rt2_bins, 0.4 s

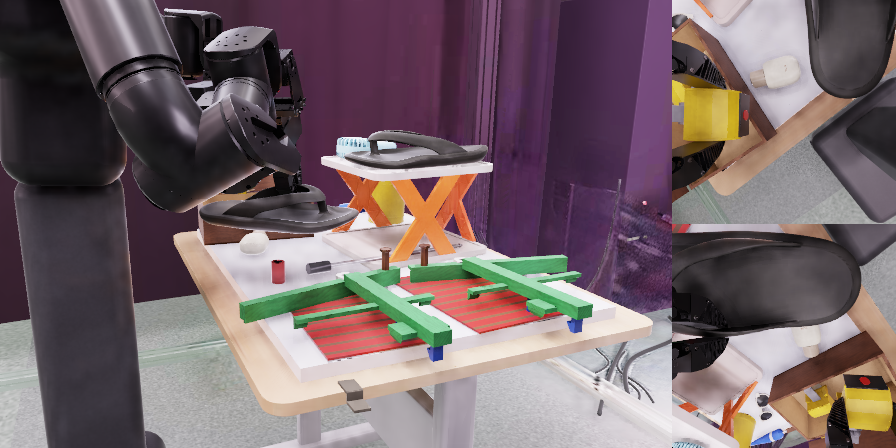R 321 25 141, 30 35 -89, 56 68 46, 10. L 255 224 141, 1 4 -100, -77 64 2, 54. Camera 0 -954 336, 37 90 -24, 92 -38 0

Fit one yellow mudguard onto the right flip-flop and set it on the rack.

0 147 97 146 133 134 89 255 124 121 133 126 130 90 219
